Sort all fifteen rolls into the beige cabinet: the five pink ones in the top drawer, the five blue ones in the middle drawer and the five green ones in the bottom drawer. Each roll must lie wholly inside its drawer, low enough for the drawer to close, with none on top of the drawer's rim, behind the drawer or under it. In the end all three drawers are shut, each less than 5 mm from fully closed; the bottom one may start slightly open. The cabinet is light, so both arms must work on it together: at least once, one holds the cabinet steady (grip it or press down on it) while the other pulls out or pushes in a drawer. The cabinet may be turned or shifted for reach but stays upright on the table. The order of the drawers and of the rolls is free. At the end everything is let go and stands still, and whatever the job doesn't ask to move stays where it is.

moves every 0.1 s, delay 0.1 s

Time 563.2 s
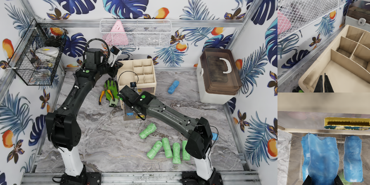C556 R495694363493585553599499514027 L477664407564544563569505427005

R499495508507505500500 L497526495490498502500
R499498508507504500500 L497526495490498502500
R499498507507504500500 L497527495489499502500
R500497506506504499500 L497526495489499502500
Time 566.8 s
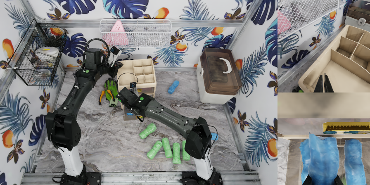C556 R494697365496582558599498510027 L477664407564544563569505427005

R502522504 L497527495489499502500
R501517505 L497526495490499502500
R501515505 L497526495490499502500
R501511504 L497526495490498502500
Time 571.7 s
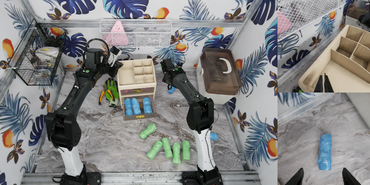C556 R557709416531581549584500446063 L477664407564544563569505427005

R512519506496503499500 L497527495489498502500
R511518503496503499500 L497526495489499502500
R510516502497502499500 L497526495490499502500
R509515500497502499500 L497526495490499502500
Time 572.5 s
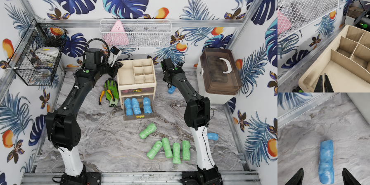C556 R559714420533581549583500443063 L477664407564544563569505427005

R508520497496501499500 L497526495490499502500
R508518496496501499500 L497526495489499502500
R508515496496501500500 L497526495489499502500
R508514496496501500500 L497526495490499502500
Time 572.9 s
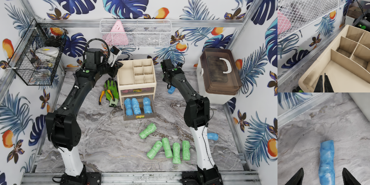C556 R559715420534581548582500443063 L477664407564544563569505427005

R507513496496501499500 L497526495490498502500
R507513496496501500500 L497526495489498502500
R506513496496501500500 L497527495489499502500
R506513496496501500500 L497526495490499502500
R506513496496501500500 L497526495489499502500
R506512496496501500500 L497526495490499502500
R506511496496500500500 L497526495490499502500
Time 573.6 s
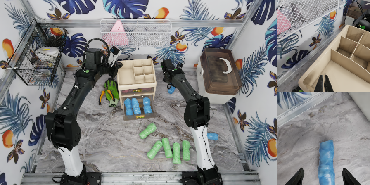C556 R559716420534581548582499443063 L477664407564544563569505427005

R506510496497500500500 L497526495489499502500
R505509496497500500500 L497527495489499502500
R504509496497500500500 L497526495490499502500
R503507496 L497526495490499502500
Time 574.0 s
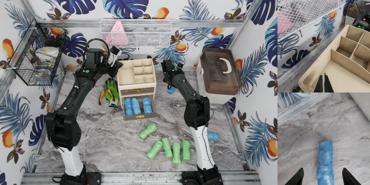C556 R560717420534581547582499443063 L477664407564544563569505427005

R503507496 L497526495490498502500
R503507496 L497527495489499502500
R503507496 L497527495489499502500
R503507496 L497526495490499502500
R503507496 L497526495489499502500
R503506496 L497526495490499502500
R502504498 L497526495490499502500
R501501499 L497526495490499502500
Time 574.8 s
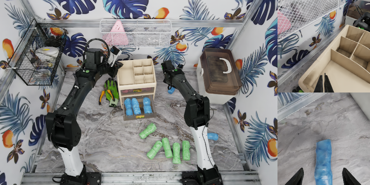C556 R561718419535582546582497442063 L477664407564544563569505427005

L497526495489499502500
L497526495489499502500
L497526495490499502500
R498506499 L497526495490498502500
R498511499 L497526495490498502500
R497523499 L497526495489499502500
R496529501 L497526495489499502500
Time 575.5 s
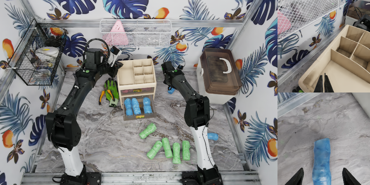C556 R562722418535583544582496442063 L477664407564544563569505427005

R496529504 L497526495489499502500
R497526507503499501500 L497526495490499502500
R497523508503499501500 L497526495490499502500
R498522507 L497526495489499502500
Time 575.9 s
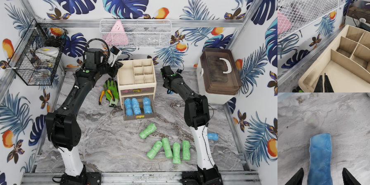C556 R561731418535582544582496442063 L477664407564544563569505427005

R498519506 L497527495489499502500
R499516504 L497526495490499502500
R499511503 L497526495490499502500
R499508502 L497526495490498502500
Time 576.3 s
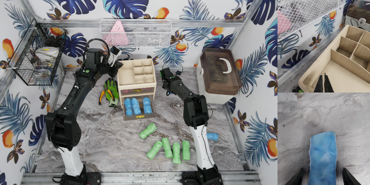C556 R561734419535582545582497442063 L477664407564544563569505427005

R499506502500499500495 L497526495490498502500
R500506501499499500495 L497527495489499502500
R500506500499499500490 L497526495489499502500
R500506500499499500490 L497526495489499502500
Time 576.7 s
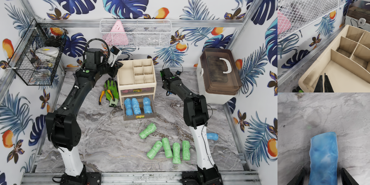C556 R561735420535582546582498442055 L477664407564544563569505427005

R499506500499499500490 L497527495490499502500
R499506500499499500490 L497526495490499502500
R499506500499499500490 L497526495489499502500
R499506500499499500490 L497527495489499502500
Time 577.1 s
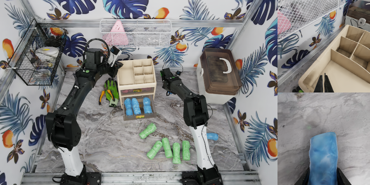C556 R561735420535582546581498442040 L477664407564544563569505427005

R499506500499499500490 L497526495489499502500
R499505500499499500490 L497526495490498502500
R499504500499499500490 L497526495490498502500
R499504499499499500490 L497527495489499502500
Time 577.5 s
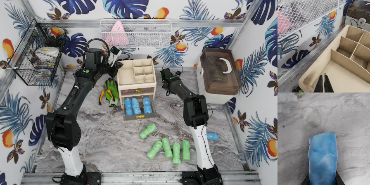C556 R561735420535582546581498442029 L477664407564544563569505427005

R500504499499499500490 L497526495489499502500
R499505499499499500490 L497526495490499502500
R500504499499499500495 L497526495490499502500
R500505498498499500495 L497527495489499502500
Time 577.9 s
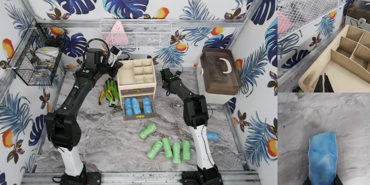C556 R561735420535581546582498442026 L477664407564544563569505427005

R499499498498499500495 L497526495489499502500
R499493498498499500505 L497526495490499502500
R498485494498498500500 L497526495490499502500
R496478490498496500500 L497527495490499502500
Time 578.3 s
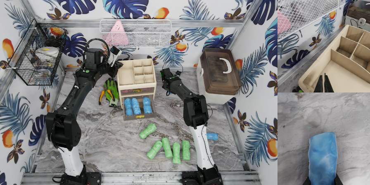C556 R561735420535582546582498442026 L477664407564544563569505427005

R492467476498493501500 L497527495489499502500
R487455462498489502500 L497527495489498502500
R483443451498487503500 L497526495490498502500
R476433453502485504500 L497526495490499502500
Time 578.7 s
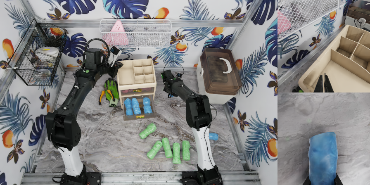C556 R562732408533585541585492447026 L477664407564544563569505427005

R472429454504484504500 L497526495489499502500
R472432452504484504500 L497526495489499502500
R473438450503484503500 L497526495490499502500
R474443447502483502500 L497526495490499502500
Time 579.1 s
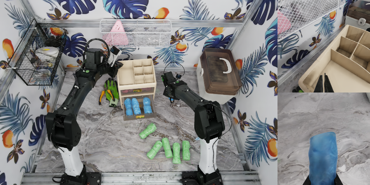C556 R554715393523586546592496461026 L477664407564544563569505427005

R471447445501483502500 L497526495490499502500
R469449445501483502500 L497526495489499502500
R468454453502484501500 L497527495489499502500
R470461459501485501500 L497527495489499502500
